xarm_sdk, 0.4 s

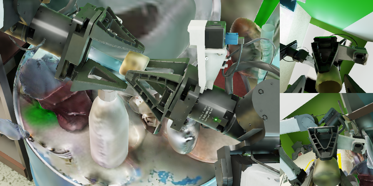R 246 -8 332, 19 97 13, 90 -12 -41, 37. L 250 7 335, -13 -97 -18, 34 -22 91, 66. Camera -116 -36 784, 58 3 -81, 18 -98 10
right.set_servo_cartesian([246.2, -7.9, 331.6, -72.3, -64.3, -27.2])
right.set_gripper_position(345)
left.set_servo_cartesian([249.6, 6.9, 335.0, 101.3, 21.3, -3.6])
left.set_gripper_position(611)

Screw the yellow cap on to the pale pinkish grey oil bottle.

right.set_servo_cartesian([245.7, -6.3, 325.2, -74.9, -63.2, -24.2])
right.set_gripper_position(0)
left.set_servo_cartesian([255.6, 31.0, 349.4, 102.3, 18.1, -3.7])
left.set_gripper_position(622)
